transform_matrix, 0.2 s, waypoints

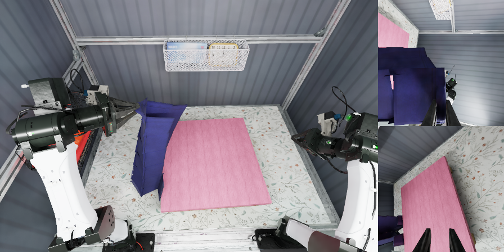R 259 -324 336, 68 32 -66, -19 -80 -57, 23. L 252 210 516, 51 -83 -23, 11 -20 97, 11. Camera -111 73 882, 63 -2 -78, -3 -100 0
right matrix: 0.710 -0.187 0.679 0.259 -0.515 -0.796 0.318 -0.324 0.481 -0.575 -0.662 0.336; gripper: 0.023
left matrix: 0.855 0.109 0.507 0.252 0.519 -0.205 -0.830 0.210 0.014 0.973 -0.232 0.516; gripper: 0.011

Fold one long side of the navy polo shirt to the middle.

left matrix: 0.864 0.114 0.490 0.250 0.503 -0.192 -0.843 0.209 -0.002 0.975 -0.223 0.514; gripper: 0.000
